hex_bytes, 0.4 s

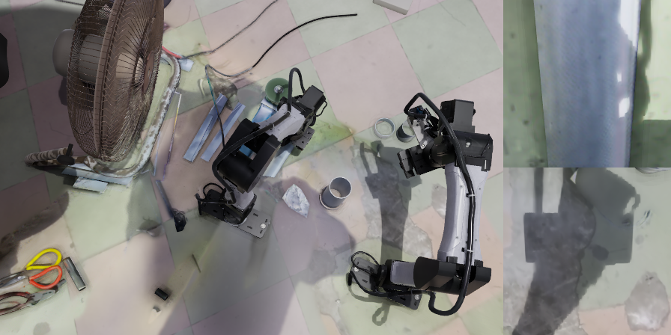R 408 1003 324, 4 97 24, 94 -12 33, 91. L 119 1229 458, 6 99 10, 84 1 -54, 50. Camera 1258, 0 96 29, 100 0 0

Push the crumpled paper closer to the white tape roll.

800800800800800800000483A7168A7C07333F687A
